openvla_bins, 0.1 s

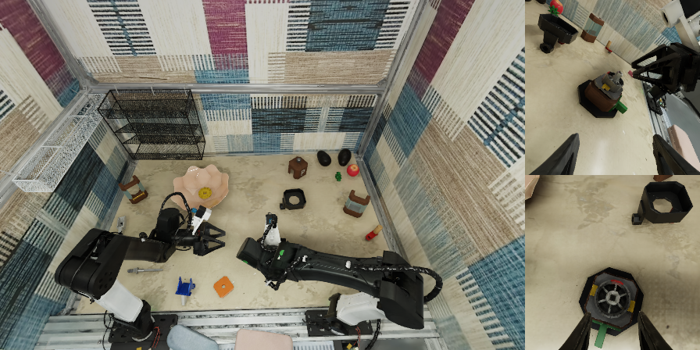R 30 225 812, 0 -10 100, 100 -3 -1, 43. L -142 220 844, 99 6 13, 11 28 -95, 67. Camera 893, -1 -64 -77

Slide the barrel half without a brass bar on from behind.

139 122 126 136 130 132 231 128 128 128 128 128 128 184
